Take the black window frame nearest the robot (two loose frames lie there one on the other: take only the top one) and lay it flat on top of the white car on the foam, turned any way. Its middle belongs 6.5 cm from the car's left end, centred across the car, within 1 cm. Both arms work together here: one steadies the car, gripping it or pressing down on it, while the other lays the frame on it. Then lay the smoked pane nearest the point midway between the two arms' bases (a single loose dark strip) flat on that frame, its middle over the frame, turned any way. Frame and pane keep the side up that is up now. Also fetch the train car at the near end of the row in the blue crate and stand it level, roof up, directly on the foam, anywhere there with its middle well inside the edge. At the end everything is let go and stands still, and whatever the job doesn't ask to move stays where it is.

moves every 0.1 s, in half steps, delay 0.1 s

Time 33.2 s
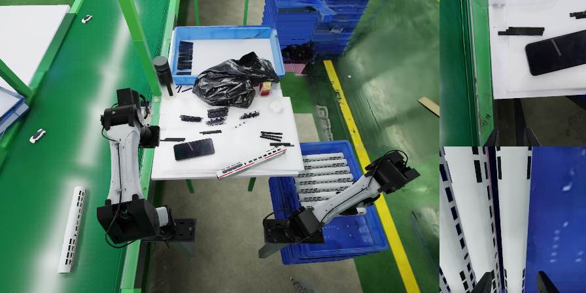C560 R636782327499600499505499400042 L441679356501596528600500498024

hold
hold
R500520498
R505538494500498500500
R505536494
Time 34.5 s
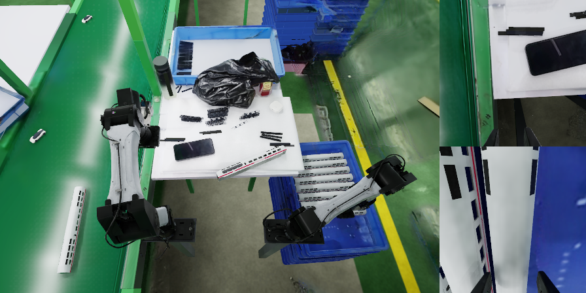C560 R637793326499600499506499400042 L441679356501596528600500498024

R502514500
R500518500
R498520500
R498512500
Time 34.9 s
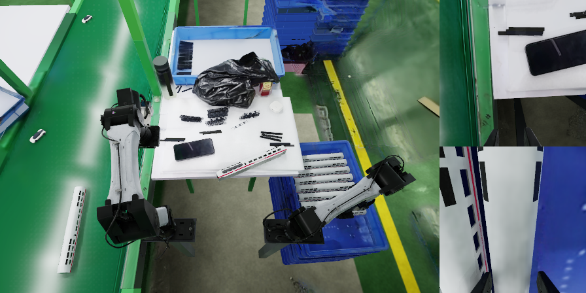C560 R637795326499600499506499400042 L441679356501596528600500498024

R500506500
hold
hold
hold
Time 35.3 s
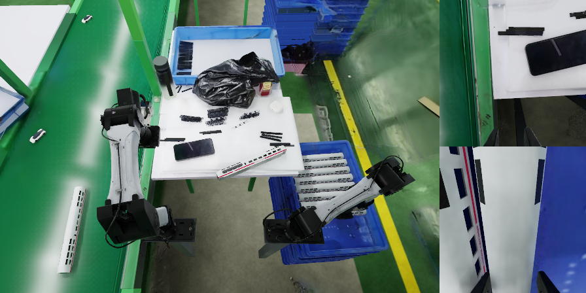C560 R637796326499600500506500400042 L441679356501596528600500498024

hold
hold
R498500500500500500484
R498500500500500500484
R498500500500500500491
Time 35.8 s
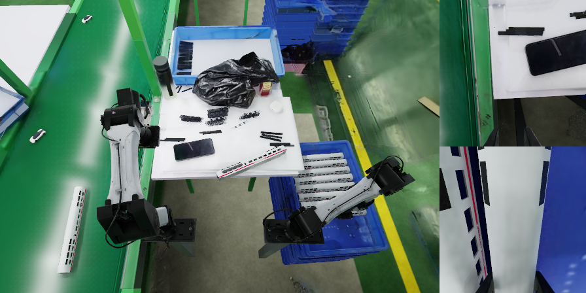C560 R637796326499600500506500400034 L441679356501596528600500498024

R496500500500500500493
R496500500500500500493
R496500500500500500493
R496490498
R498480500
R496446500
R502414502
